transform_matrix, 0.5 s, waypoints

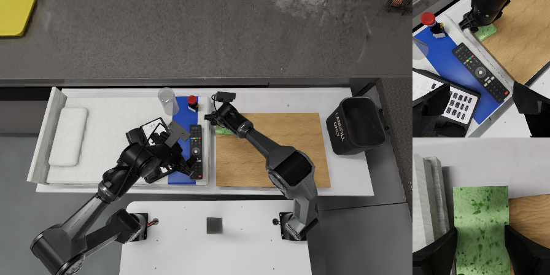R 387 -54 76, 31 -4 -95, -11 -99 1, 61. L 223 89 234, 39 -34 -86, -67 -74 0, 85. Camera 13 -9 933, 34 3 -94, -1 -100 -4
right matrix: 0.945 -0.111 0.308 0.387 -0.103 -0.994 -0.041 -0.054 0.311 0.007 -0.950 0.076; gripper: 0.061
left matrix: 0.634 -0.670 0.386 0.223 -0.575 -0.742 -0.345 0.089 0.518 -0.003 -0.856 0.234; gripper: 0.085

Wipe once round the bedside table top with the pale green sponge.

right matrix: 0.934 -0.114 0.339 0.391 -0.115 -0.993 -0.016 -0.052 0.338 -0.024 -0.941 0.095; gripper: 0.084
left matrix: 0.633 -0.670 0.387 0.223 -0.575 -0.742 -0.345 0.089 0.518 -0.004 -0.855 0.234; gripper: 0.086
